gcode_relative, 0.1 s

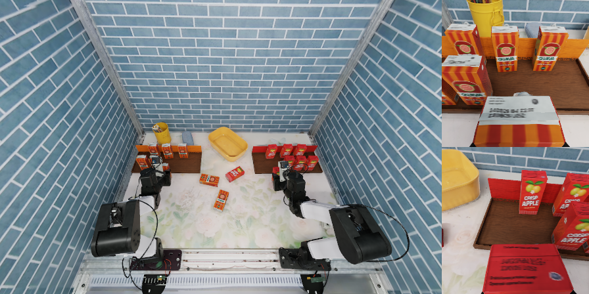R 366 -249 100, 89 9 -44, 13 -99 7, 45. L 380 333 100, 89 -1 -45, 0 -100 4, 47. Camera -116 51 890, 64 -1 -77, 0 -100 1

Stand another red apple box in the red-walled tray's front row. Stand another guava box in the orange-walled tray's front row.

T1 G91 G1 X7.3 Y-2.1 Z-13.3 A0.2 B0.0 C-0.9 S40.8
T2 G91 G1 X6.1 Y0.5 Z-10.0 A-0.1 B0.7 C0.1 S42.7
